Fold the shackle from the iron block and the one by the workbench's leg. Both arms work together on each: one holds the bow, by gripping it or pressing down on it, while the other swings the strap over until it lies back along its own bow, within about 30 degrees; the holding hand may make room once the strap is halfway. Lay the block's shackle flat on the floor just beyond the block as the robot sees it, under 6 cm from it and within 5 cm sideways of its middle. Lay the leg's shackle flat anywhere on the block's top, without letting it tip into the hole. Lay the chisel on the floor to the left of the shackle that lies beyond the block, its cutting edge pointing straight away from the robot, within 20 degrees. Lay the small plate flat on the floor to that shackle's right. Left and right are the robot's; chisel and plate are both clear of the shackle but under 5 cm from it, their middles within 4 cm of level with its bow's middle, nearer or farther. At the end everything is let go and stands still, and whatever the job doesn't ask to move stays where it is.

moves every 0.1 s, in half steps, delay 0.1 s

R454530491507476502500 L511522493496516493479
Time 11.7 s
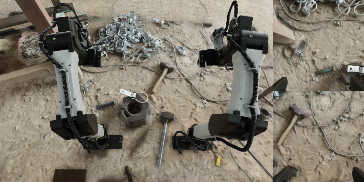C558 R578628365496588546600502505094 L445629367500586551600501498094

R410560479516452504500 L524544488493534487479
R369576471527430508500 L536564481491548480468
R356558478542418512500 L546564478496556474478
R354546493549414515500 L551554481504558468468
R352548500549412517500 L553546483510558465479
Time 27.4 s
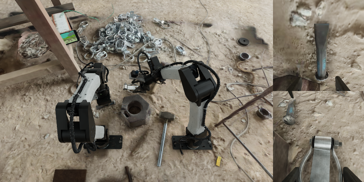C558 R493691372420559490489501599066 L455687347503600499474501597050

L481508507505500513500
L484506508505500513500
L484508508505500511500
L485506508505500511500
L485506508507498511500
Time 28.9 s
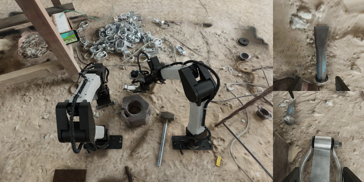C558 R493691372420559490489501599066 L454688347501600500474500597050

L489502507504500507500
L493500504
L495500503
L496500501
hold
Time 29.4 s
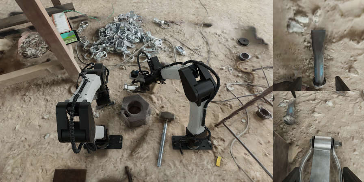C558 R493691372420559490489502599066 L453688347498600501474499597050

R502506501 L500504500
R504512501 L502510500
R504514501 L504514499
R504516499 L504516501498502500500
R503516497 L507516502
R503518497 L507516504
R503522495 L506520500
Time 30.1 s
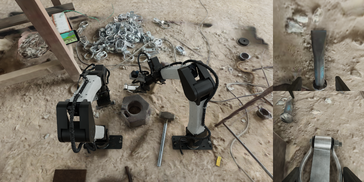C558 R493693373420559491489501599066 L453691347498600501475499597050

R504526493 L506522500
R504526491 L506520500496500501500
R505526488 L507520502
R505532486 L505522503
R506534484 L504522501
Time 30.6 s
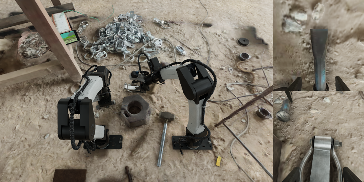C558 R492694375419558492489499599066 L454694347498600500475499597050

R508540482495500495490 L502522500
R510544481494500493490 L502522501
R511548479494500493490 L500522502
R513552478492500492490 L500522502
R513558478491502490490 L500522502
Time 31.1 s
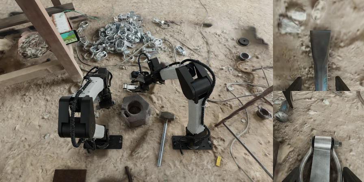C558 R492695375417555492488497599066 L454697347498600500475500597050

R500500500500500500490 L500500500
R500500500500500500490 L500500500
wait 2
L500504500
L500510500
L500514500
L500520500
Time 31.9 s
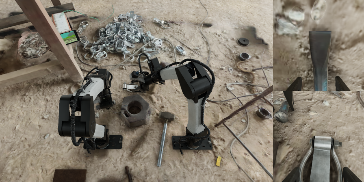C558 R491695376417554492487496599066 L454698348498600500475499597050

L500524498
L500522498
L500500500500500500500
L500500500
L500498500
hold
L500496500
L500496502
R502502500500500498516 L500502500500500500477
R501502498500500498516 L502508500500502500477
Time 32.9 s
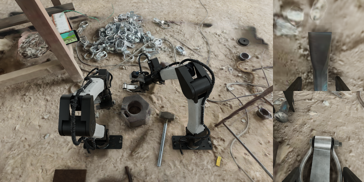C558 R491695376417554492487496599066 L454699347498600500475500597040

R501502498500500498514 L502508500500502500461
L502506500500500500472
L501506498498500500482
L501506498498502500481
L501506498498500500481
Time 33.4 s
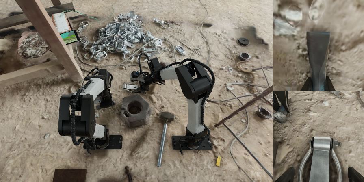C558 R491695376417554492487496599080 L455699348498600501475499597020

R502470500 L501506498
R502440500 L501506498
R531414501490518494500 L501506498
R562396499485536489500 L501506498
R600398496473558484500 L501480498
R627422487462572481500 L501456498
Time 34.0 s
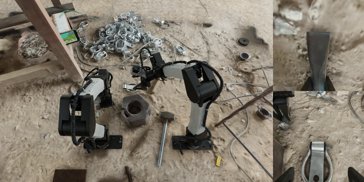C558 R497678378417556501499497600080 L455699348498600501475499597020

R639468471450578480500 L500440508500520500490
R639496461444582481500 L499424523504540501490
R634518452440582482500 L499422535509564502490
R629524447443582485500 L497428538509580504490
R627526446446584489494 L497436538508590506490
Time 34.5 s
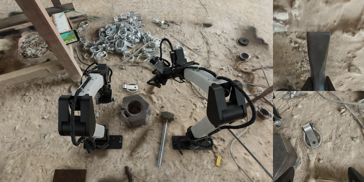C558 R522670373429566523546518587080 L455690353498600505498495600020

R628530443448586490494 L499442539506594507490
R624530444451586492500 L502450543504598509490
R620530445453588493500 L505454544502598510490
R616532444456588497500 L510462549500600508490
R615532442458590498500 L517468553498600509490
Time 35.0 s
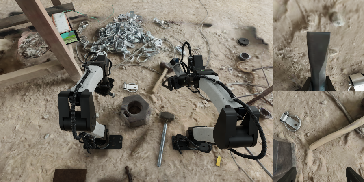C558 R544671366448576539582533547075 L456684362497600508550494586020

R615534442461590499500 L523476552496600507490
R612532443463590501500 L526482547493600506490
R608536444461588501500 L527488543491600506490
R604536445460588504500 L530492544491600504490
R600542448456586505500 L528492538492594502490
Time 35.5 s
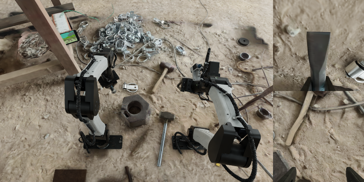C558 R565673359470584546592538491075 L462686371497600504590501544020

R599544451454586505500 L523492533494586501490
R593546458450582506500 L516488525496570499490
R591548467446578507500 L514486521496556499490
R587548476442574506500 L510482514498538499490
R585552479440572507500 L506480509500524498490
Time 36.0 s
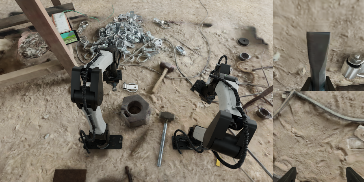C558 R582681355484594530573532439075 L465688376497600501600503506020

R579552476441564504500 L505478503500514498490
R571548472443560504500 L503478503500510498490
R554536470452548499500 L503478505501508498490
R540528471461540499500 L503478505501506498490
R521516470470526497500 L503478505
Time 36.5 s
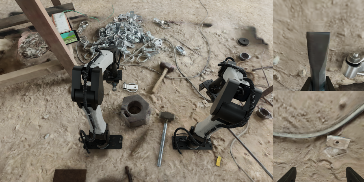C558 R595689357486599508548514413075 L465688376497600501600503502020

R513508470479518497500 L503478505
R505504470483510498500 L503478505
R503504472485508498500 L503478505
R504504474485508498500 L503480505
R504504474485508498500 L502486501
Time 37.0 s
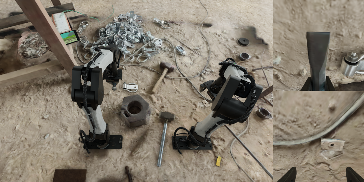C558 R596690356486599505544510411075 L466686377497600502600503501020

R504504474487506499500 L502492500
R504504474487506499500 L501496498
R504504474487506499500 L502496500
R502504475487506499500 L502496501
R502504475487504499500 L502496501
